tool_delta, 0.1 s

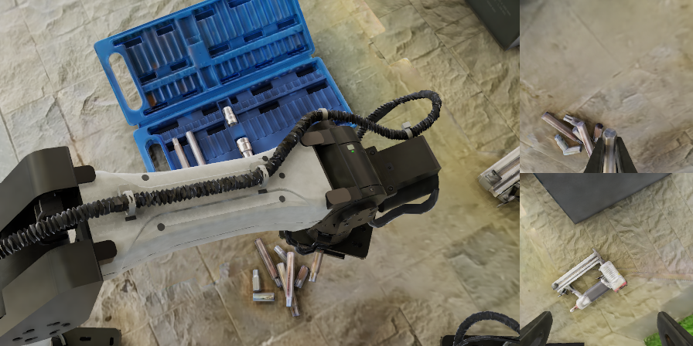R 485 394 268, 3 87 48, 100 -1 -5, 94. L 59 647 153, 2 100 2, 96 -2 -27, 11. Camera 716, -4 94 35, 100 4 0

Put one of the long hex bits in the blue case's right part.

R500500500 L569458473493497473489
